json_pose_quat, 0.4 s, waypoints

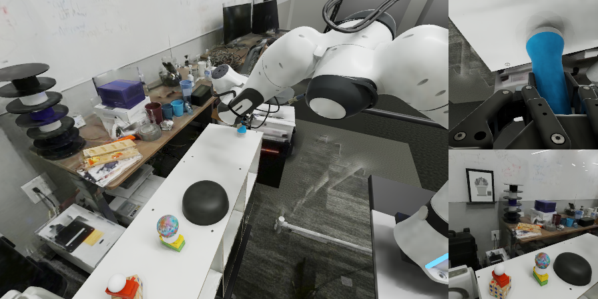R 659 -371 77, -9 -51 -85, 98 -21 2, 34. Camera 356 477 633, 33 -70 -63, -90 -43 0
{"arm": {"position": [0.659, -0.371, 0.077], "rotation": [0.177, 0.749, 0.605, -0.205], "gripper": 0.034}}

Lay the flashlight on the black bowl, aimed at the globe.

{"arm": {"position": [0.639, -0.231, 0.124], "rotation": [0.000, 0.767, 0.641, -0.025], "gripper": 0.021}}
